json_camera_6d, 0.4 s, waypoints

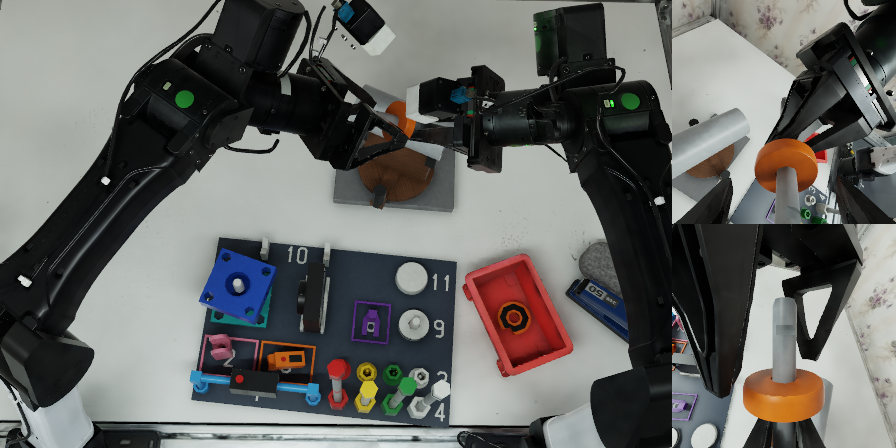R 89 -108 777, -83 -1 55, 6 -100 8, 14. L 47 -110 752, 84 8 54, 40 60 -69, 71. Camera 990, 1 -34 -94
{"right": {"position": [0.089, -0.108, 0.777], "rotation": [-0.549, -0.098, -0.830, 0.058, -0.995, 0.079], "gripper": 0.014}, "left": {"position": [0.047, -0.110, 0.752], "rotation": [0.380, -0.795, -0.473, 0.395, 0.602, -0.694], "gripper": 0.071}}

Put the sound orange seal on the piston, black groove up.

{"right": {"position": [0.088, -0.107, 0.777], "rotation": [-0.551, -0.097, -0.829, 0.056, -0.995, 0.079], "gripper": 0.000}, "left": {"position": [0.056, -0.110, 0.758], "rotation": [0.378, -0.793, -0.479, 0.394, 0.605, -0.691], "gripper": 0.071}}
